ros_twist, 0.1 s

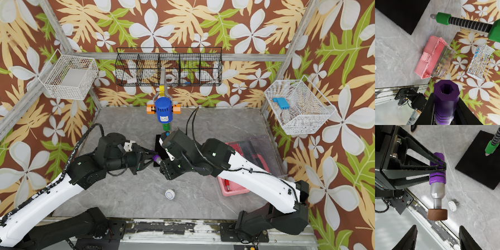R 154 8 294, 26 53 -81, 59 -75 -30, 51. L 215 71 266, 46 -71 -53, 48 -30 82, 25. Camera -127 -66 871, 64 1 -77, 2 -100 0

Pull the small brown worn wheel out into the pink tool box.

right_twist: {linear: {x: 0.000, y: 0.000, z: 0.000}, angular: {x: -0.06, y: 0.00, z: 0.00}}
right_gripper: {position: 0.050}
left_twist: {linear: {x: 0.004, y: 0.004, z: 0.005}, angular: {x: 0.00, y: 0.00, z: 0.00}}
left_gripper: {position: 0.012}
